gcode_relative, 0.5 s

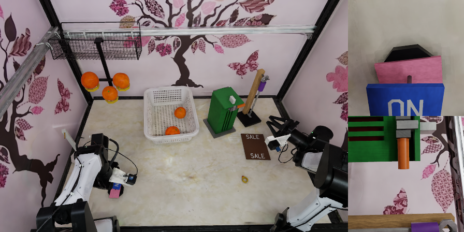R 395 -340 208, 77 63 1, -1 1 100, 34. L 190 328 91, 6 0 -100, -98 20 -5, 41. Camera -139 77 873, 65 -1 -76, -2 -100 -1

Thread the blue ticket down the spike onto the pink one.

T1 G91 G1 X0.0 Y0.0 Z0.0 A0.0 B0.0 C0.0 S33.8
T2 G91 G1 X0.9 Y1.6 Z0.0 A0.0 B0.0 C0.0 S30.2
